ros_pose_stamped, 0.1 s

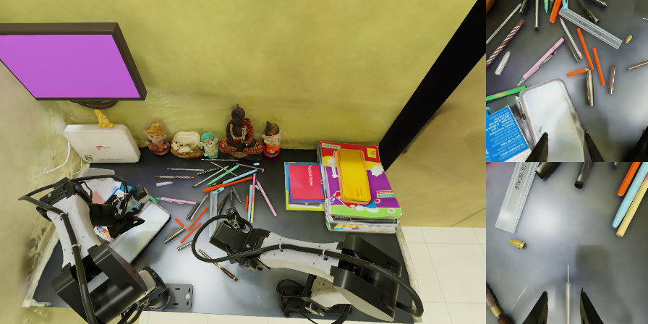R 151 -8 48, 38 15 -91, 39 -92 1, 27. L 195 290 149, 29 -44 -85, -82 -58 1, 31. Camera -90 -41 906, 53 3 -84, 2 -100 -2
right_pose: {position: {x: 0.1508, y: -0.0079, z: 0.0477}, orientation: {x: -0.958, y: -0.195, z: -0.205, w: 0.039}}
right_gripper: {position: 0.0273}
left_pose: {position: {x: 0.1951, y: 0.2895, z: 0.1490}, orientation: {x: 0.854, y: -0.441, z: 0.240, w: 0.132}}
left_gripper: {position: 0.0305}

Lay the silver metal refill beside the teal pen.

right_pose: {position: {x: 0.1294, y: -0.0233, z: 0.0433}, orientation: {x: -0.959, y: -0.191, z: -0.204, w: 0.039}}
right_gripper: {position: 0.0278}
left_pose: {position: {x: 0.1950, y: 0.2895, z: 0.1488}, orientation: {x: 0.854, y: -0.441, z: 0.240, w: 0.132}}
left_gripper: {position: 0.0314}
